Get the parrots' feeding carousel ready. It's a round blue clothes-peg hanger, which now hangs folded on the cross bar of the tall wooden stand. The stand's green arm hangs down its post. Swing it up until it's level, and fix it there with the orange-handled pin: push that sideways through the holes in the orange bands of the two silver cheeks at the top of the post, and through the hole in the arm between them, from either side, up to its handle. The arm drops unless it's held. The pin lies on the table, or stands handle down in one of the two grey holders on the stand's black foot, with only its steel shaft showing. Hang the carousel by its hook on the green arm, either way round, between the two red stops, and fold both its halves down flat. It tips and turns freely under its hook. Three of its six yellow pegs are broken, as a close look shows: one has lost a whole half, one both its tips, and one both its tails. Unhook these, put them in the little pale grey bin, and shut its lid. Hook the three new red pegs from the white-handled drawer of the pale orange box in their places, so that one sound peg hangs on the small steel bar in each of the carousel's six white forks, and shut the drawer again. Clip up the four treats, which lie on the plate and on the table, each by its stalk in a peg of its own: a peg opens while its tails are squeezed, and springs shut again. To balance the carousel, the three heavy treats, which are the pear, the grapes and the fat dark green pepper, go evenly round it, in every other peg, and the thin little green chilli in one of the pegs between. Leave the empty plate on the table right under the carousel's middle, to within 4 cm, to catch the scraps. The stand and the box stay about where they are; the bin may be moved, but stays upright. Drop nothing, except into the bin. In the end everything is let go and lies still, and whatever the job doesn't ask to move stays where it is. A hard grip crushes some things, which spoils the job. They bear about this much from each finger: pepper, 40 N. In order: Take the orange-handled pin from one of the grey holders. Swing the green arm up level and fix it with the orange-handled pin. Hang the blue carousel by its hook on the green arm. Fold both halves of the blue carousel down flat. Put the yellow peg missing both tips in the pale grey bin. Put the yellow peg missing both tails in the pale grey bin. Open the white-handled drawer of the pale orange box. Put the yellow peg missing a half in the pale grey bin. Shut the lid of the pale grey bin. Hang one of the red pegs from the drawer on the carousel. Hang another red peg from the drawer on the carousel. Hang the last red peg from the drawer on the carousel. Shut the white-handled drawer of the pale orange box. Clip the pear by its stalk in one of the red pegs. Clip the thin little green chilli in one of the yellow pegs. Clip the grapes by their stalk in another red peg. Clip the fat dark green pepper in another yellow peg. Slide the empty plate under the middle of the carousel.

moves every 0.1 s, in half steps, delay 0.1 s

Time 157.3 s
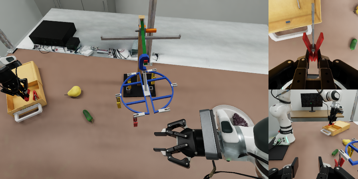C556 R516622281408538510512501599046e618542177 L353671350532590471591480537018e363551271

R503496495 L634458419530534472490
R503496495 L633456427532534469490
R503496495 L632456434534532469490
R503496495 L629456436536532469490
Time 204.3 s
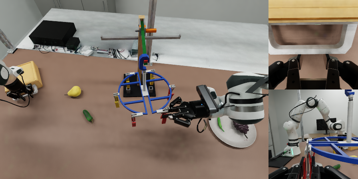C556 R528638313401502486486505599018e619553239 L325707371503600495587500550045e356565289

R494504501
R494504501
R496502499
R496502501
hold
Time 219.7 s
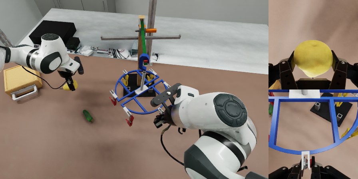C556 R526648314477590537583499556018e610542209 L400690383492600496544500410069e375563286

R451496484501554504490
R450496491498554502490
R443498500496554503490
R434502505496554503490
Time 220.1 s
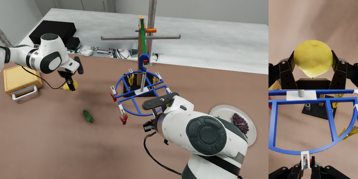C556 R521647309488589545595498530018e608542208 L400690383493600496544500410069e375563286

R423506511496552503490
R417510513496552503490
R414512518494552503490
R412512522495552505490
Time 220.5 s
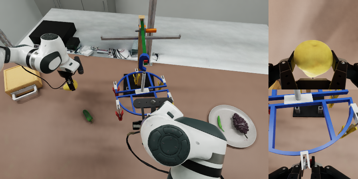C556 R514646307501588547600498502018e604544213 L400689383493600496544500410069e375563286

R421512525495546505490
R427514528496540503490
R439514526496532503490
R447514525496528501490
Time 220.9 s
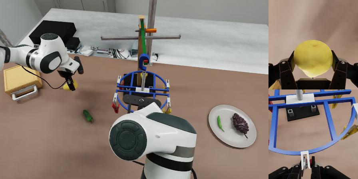C556 R505646308510588545598500478018e597548221 L400689383493600496544500410069e375563286

R451512525496526501490
R455512522496524501490
R463512521498516500490
R470512518498510500490
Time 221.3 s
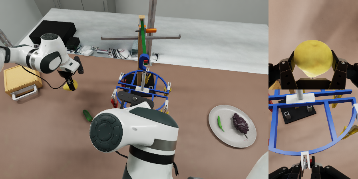C556 R501646310516589543594500466018e592552226 L400690383493600496544500410069e375563286

R478512515
R484510514
R485510512
R487510512
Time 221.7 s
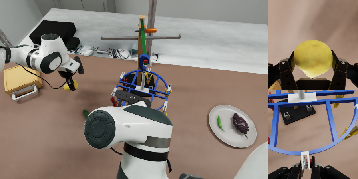C556 R499646311517589543593500463018e590554228 L400690384493600496544500410069e375563286

R487510510
R489510508
R492506503
hold
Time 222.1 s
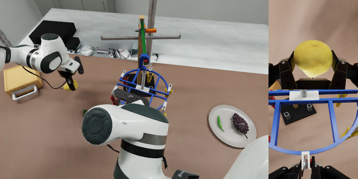C556 R498648312517589542593500462018e589555229 L400690384493600496544500410069e375563286

hold
R503496495
R503496495
R504496497
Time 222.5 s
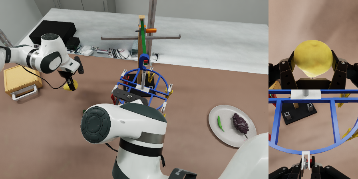C556 R497648312517589542592500462018e588556230 L400690384493600496544500410069e375563286

R504498497
R504498497
R504498497
R504498497
R504498497
R504498497 L528484470492486497490
R504498497 L558468440483472492490
R504498497 L582454418477462491490
R504498497 L593444409475456491490
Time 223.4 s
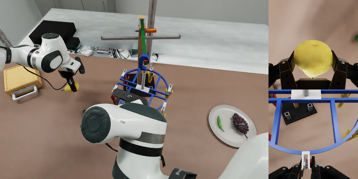C556 R497648312517589542593500462018e588556230 L404689379497599490550493414069e375563286

R504498497 L588444407473454494490
R504498497 L581448410473454494490
R504498497 L571458416471452494490
L566466422471452494490
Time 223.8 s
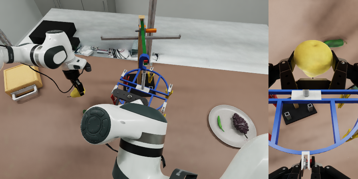C556 R497648312518589542593499462018e588556230 L419682366506597475566477429069e377561283

L563474427471452494490
L561476429471452494490
L559480431471452494490
L557482432471452496490
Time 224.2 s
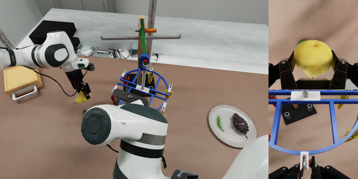C556 R498647312518589542593499463018e589555229 L430678355519591463579463450069e378560282

L553486430471452496490
L549490429471452496490
L545494427469452496490
L541494428469452496490
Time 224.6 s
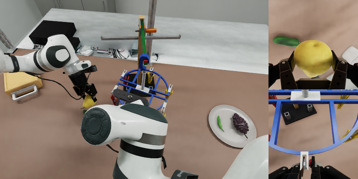C556 R498647312518589542593499463018e589555229 L441676347533583455585453476069e378560281

L539494428469450496490
L535494431469450496490
L534498435469450498490
L532502437471450498490
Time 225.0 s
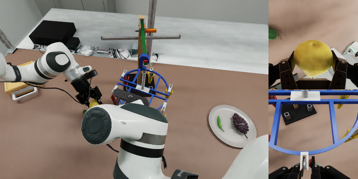C556 R498647312518589542593499462018e589555229 L450676338548572450584446504069e377559281

L532506439471450498490
L532508439472450500490
L528510442472450500490
L526510442470450500490
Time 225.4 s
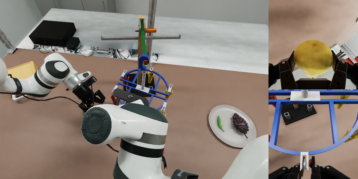C556 R498647312518589542593499462018e589555229 L458676331563561452577444531069e377558279

L524512442470450502490
L522514442470450502490
L520516443468450502490
L518516441468452502490
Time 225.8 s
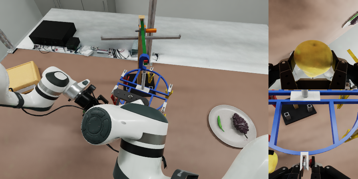C556 R498647312518589542593499462018e589555229 L466677324577549459564448557069e377557278

L516518443468452502490
L515518444468452502490
L513520444468452502490
L510522442468454502490
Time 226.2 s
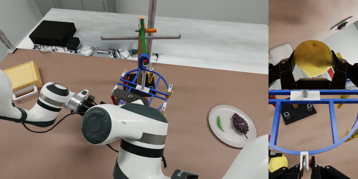C556 R498648312518589542593499462018e589555229 L474679318588539471545456578069e378556277

L508524442468456502490
L508526442470458502490
L511530444470458502490
L515532444470458502490
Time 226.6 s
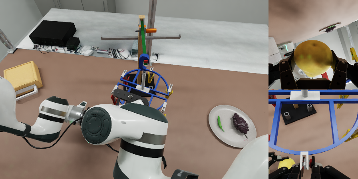C556 R498648312518589542593499462018e589555229 L480680313594530487522470593069e379556276

L530536456472462504490
L544538466472466504490
L553536491480480505490
L556534511487490508490
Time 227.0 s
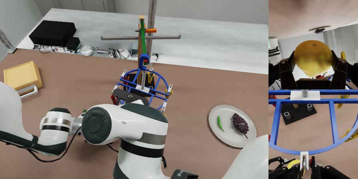C556 R498648312517589542593500462018e589555229 L487681310597526504501482598069e382557276

L536532515493496509490
L518532512493498509490
L502530498493500509490
L492530487493500509490
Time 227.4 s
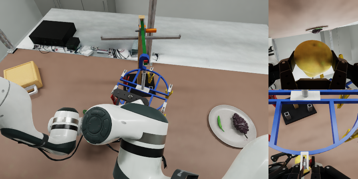C556 R498648312517589542593500462018e589555229 L494682313597525506498484599069e385560278

L490526483493500511490
L488524484493500511490
L492518485495502509490
L494510487495502505490
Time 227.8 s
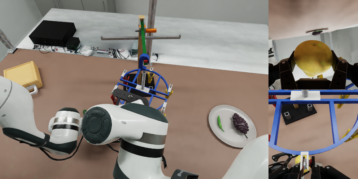C556 R498648312517589542593500462018e589555229 L493684313596528506498485599069e386560279

L496506488
L497502492
L495500495
L495500495
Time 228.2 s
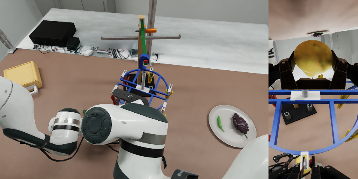C556 R498648312517589542593500462018e589555229 L493685312595529505498487599069e386560279

L495500497
L498498498
hold
hold
hold
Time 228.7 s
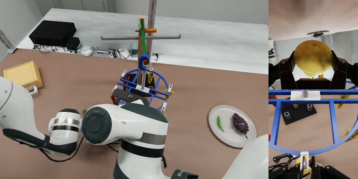C556 R498648312517589542593500462018e589555229 L493686311595530505499487599069e386560279

hold
L498496502
L498496502
L498496502
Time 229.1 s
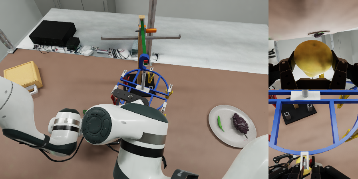C556 R498648312517589542593500462018e589555229 L493686311595530505499487599069e386560279

L501490504
L505486503
L507480505
L511476505
L510478503
L508482501
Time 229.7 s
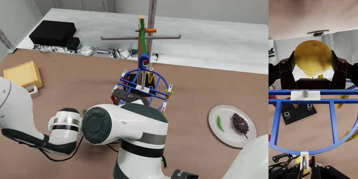C556 R498648312517589542593500462018e589555229 L493684312596529505499487599069e386560278

L506488499
L504492499
L504494497
L504494497
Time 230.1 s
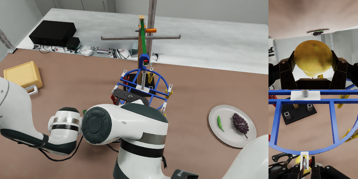C556 R498648312517589542593500462018e589555229 L494683312596529505499487599069e386559277

L504496497
L502496500
hold
hold
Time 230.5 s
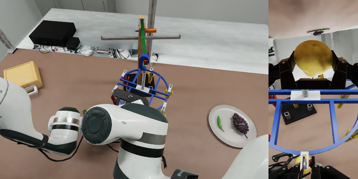C556 R498648312517589542593500462018e589555229 L494682312596529505499487599069e385559277

hold
L500500498
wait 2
L500492498
L500484498
L500478500
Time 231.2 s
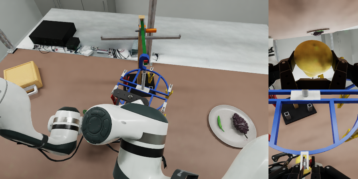C556 R498648312517589542593500462018e589555229 L494681312596529505499487599069e385558276

L498474498
L497472496
L495472495
L495480493
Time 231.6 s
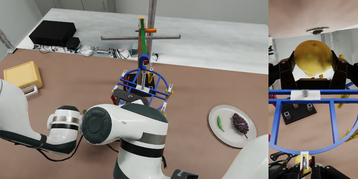C556 R498648312517589542593500462018e589555229 L495678313596529505499487599069e385556274

L493490493
L493496495
L493500495
L495502497
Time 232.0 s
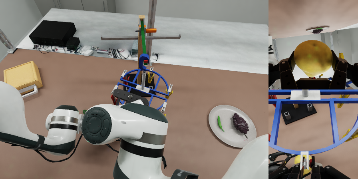C556 R498648312517589542593500462018e589555229 L495676312596529505499487599069e384555272

L495500497
L495500497
hold
hold
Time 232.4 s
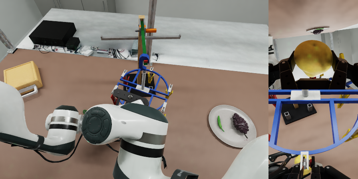C556 R498648312517589542593500462018e589555229 L494676312595530505499487599069e384555272

hold
hold
hold
hold
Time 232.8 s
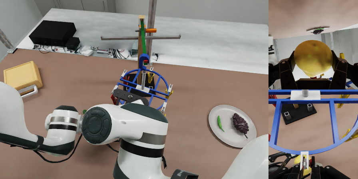C556 R498648312517589542593500462018e589555229 L494676312595530505499487599069e384555272

hold
R500500500500500500534
R500500500500500500534
R500500500500500500534
R500500500500500500523
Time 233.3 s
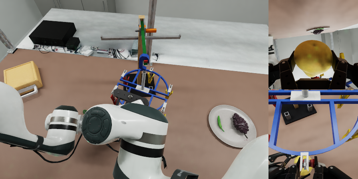C556 R498648312517589542593500462035e589555229 L494676312595530505499487599069e384555272

R500500500500500500510
hold
hold
hold
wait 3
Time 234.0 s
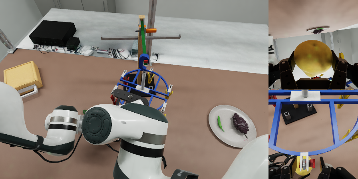C556 R498648312517589542593500462052e589556230 L494676312595529505499487599069e384555272

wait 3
R500512502
R502522502
R503532504 L503506506
R505538505 L506510511
R507538507 L510516515
R509538507 L515520518
